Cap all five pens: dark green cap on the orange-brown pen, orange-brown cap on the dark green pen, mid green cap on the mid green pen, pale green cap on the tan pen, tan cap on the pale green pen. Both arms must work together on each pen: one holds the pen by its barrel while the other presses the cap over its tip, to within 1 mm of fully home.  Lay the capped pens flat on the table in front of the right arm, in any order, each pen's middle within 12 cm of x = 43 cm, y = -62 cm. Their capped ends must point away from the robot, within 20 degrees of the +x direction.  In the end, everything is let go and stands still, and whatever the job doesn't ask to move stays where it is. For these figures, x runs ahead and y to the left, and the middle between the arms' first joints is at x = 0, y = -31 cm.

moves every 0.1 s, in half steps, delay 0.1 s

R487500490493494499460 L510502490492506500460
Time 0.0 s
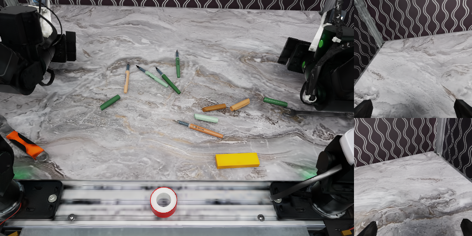C551 R586598393524525594596507474094 L419594399480526594597518516094

R476502479487486496460 L521504478484512502460
R444500452470466491460 L550506451463528504469
R415504427457448484472 L578508425445544505489
R383520402439430477481 L600522399424556510494
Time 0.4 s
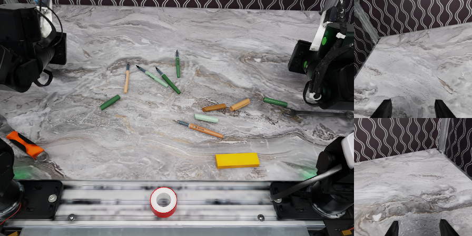C551 R583595390518529594598504480039 L422594394486535593598520508047

R369550382423420470495 L609538386408564512500
R364568373412414465500 L613556370396566516500
R367566364410412461500 L609568352387564519500
R373560355413410458500 L599566348390560519500
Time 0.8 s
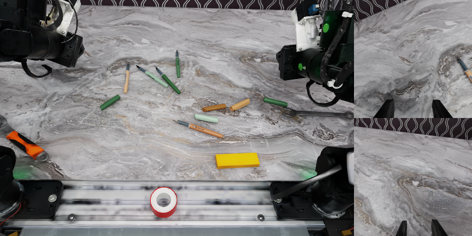C551 R562593377488552585598491520027 L441593382510565575593520470044

R378552350418410455500 L586560353396554522500
R388542351426412453500 L563562377414540520500
R395534352430414452500 L546558400431530517500
R414530370441424457500 L524552434456516511500
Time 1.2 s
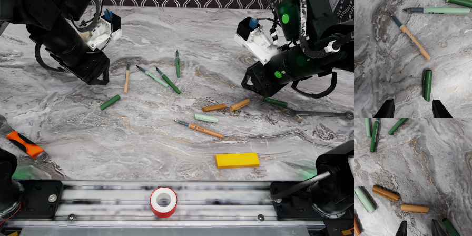C551 R539598358469582548573488567027 L456603365518592534579506439044

R430530388450436463500 L513542466473508505500
R456540422464456471500 L510524487487504502500
R468546447473468479500 L506518494493502499500
R484540471484482488500 L506510497
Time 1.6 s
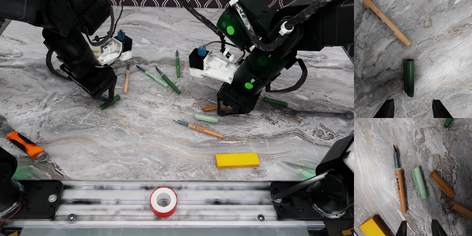C551 R526604344474595517545496589027 L458609360516597519576501435044

R488530486491490495500 L504506496
R490516493496494499500 L501506493
R496512493497494500500 L498506490
R500510489496494499500 L498508490
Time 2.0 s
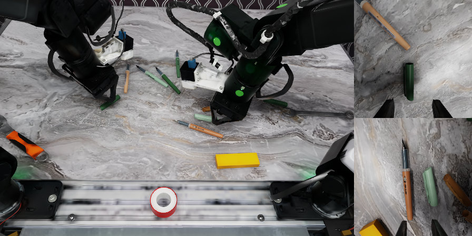C551 R524608343477596513542498591027 L459609361517596520576500435044

R503508486494496497500 L498508490
R504508484494496497500 L498508490
R505508483493496496500 L498508490
R505508483493496496500 L498508490
R505510483493496496500 L498506490
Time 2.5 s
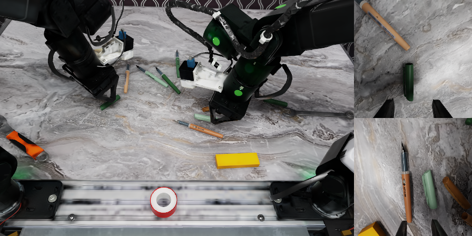C551 R523608343476596514542497591027 L459610361517596520576500435044

R505508483493496496500 L498504490
R505508483493496496500 L497502492
R505508483493496496500 L497502492
R505508483493496496500 L498502493
R505508483493496496500 L497502494
R507508484494496497500 L497502494
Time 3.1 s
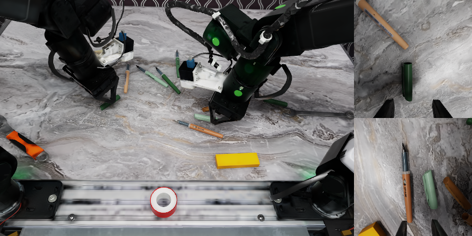C551 R523609343476596513541498591027 L459610360517597519576499435044

R507506487494498497500 L497500494
R507506490 L498502493
R506504494 L497500494
R506504494 L497502494
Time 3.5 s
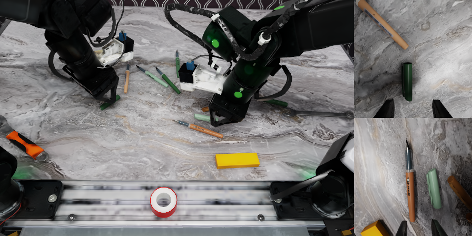C551 R523609342476596511540499591027 L459610360517597519576499435044

R506504494 L497500494
R506504494 L497502494
R506504494 L497500494
R506504494 L497502494
R506504494 L497500494
R504502496 L497500494
L497502494
L497502494
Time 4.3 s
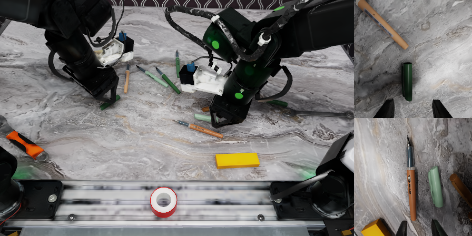C551 R524609341477597510540500591027 L459610360517597519576499435044

L497502494
R487508502500494500500 L490508496
R475516503500490500500 L482516496
R469532509501490501500 L487534502
R464538518504492504500 L496546513
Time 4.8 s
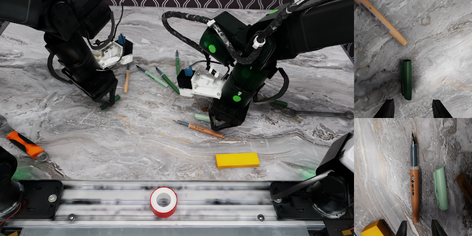C551 R523612340479597508538501593027 L458612359517597517576499435044

R468536522506496506500 L506546520
R474536519506498506500 L509540522
R479528516506500508500 L507526521507502498500
R485522513506500508500 L507518518508502497500
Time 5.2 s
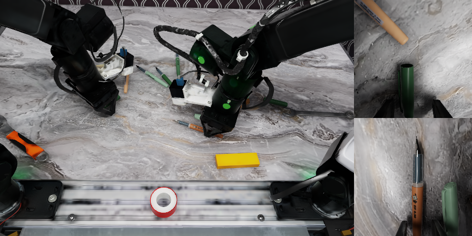C551 R520619341480598507536501593027 L458620360516598515576498435044

R486514512504500507481 L503516514506502497468
R490514510504500504481 L499520504503502500468
R497514506501500501490 L497520497499502501482
R500516503 L493516493494500503495
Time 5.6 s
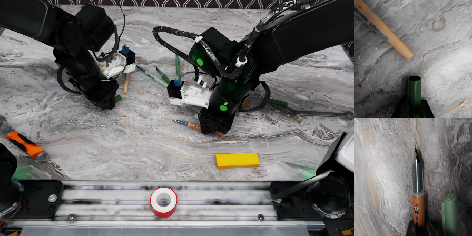C551 R518620343476597509535500594011 L459620363518596520575500434015

R503516503 L491518492494500503493
R504516501 L493518490494502503493
R508498497500500497489 L491502486494502503485
R514478494500502497489 L488488483494502503490
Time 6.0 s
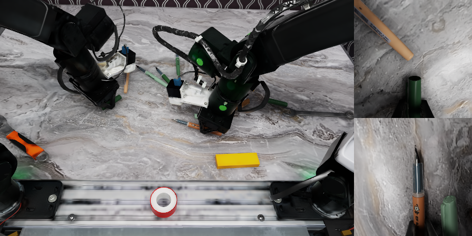C551 R518620343475596509535500594010 L459620363518596520575500434015

R522434485500502497490 L484444473494500503490
R528390480500502497491 L478402465494500503490
R518370495497504503491 L484374473500506500490
R511374508492508506491 L491366489507510496490
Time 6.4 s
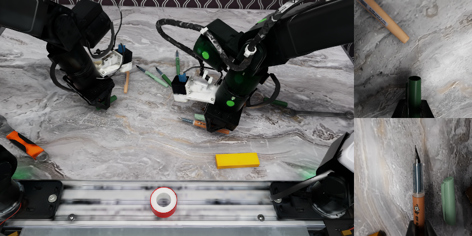C551 R520611341476597508535501594010 L457614359517597518575499434015

R502424541465518511491 L502406507513530493490
R494460567444528515491 L510442521518546493490
R474488600430536530491 L528470546532568489490
R454498606423540543491 L547476573548582485490
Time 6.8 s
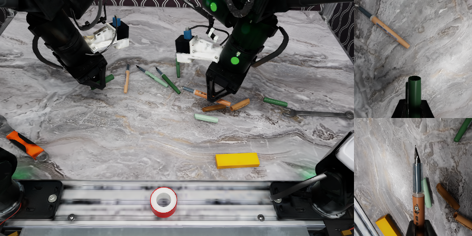C551 R520600350471596496546517587010 L458601361523595521566501425015

R448492592433538549491 L560480594563592483490
R448482577444536552491 L566486602573596484490
R458472543460526542491 L569486602580596488490
R467470526471520533491 L570480606590596490490
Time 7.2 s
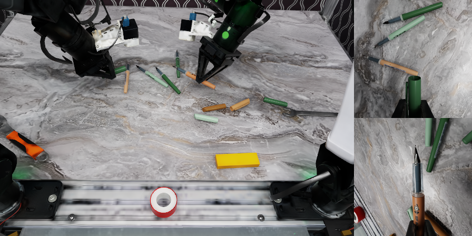C551 R515603367451584476555551566010 L464602372540587529531517407015

R479472510482512522491 L573474609599594492490
R486476506489508514491 L570470609605590495490
R493482504492506509491 L573464595602582498490
R496484507494506506491 L574460582598576499490
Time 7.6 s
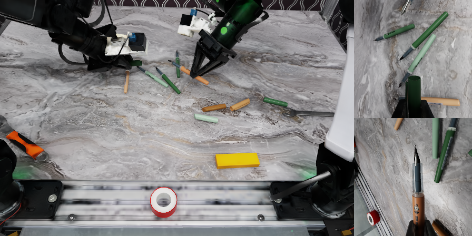C551 R511602369442577472553561559010 L473605385557573538492551414015

R497486509494506506491 L582456548581564497490
R497486509496506504491 L588456521564556494490
R497488509496504504491 L575454506547540492490
R497488509496504504491 L557458502531528491490
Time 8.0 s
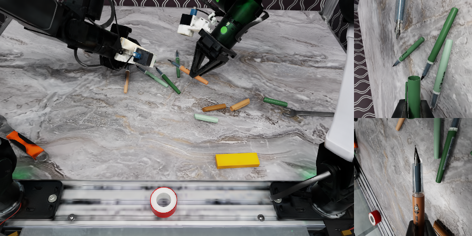C551 R511601368442576472553562558010 L483604391568562540469573440015

R499488510497504506491 L531462508521514493490
R499488507497504506491 L519470510514508494490
R499488507497504506491 L516474510511506494490
R499488507496504504491 L516474510510506493490
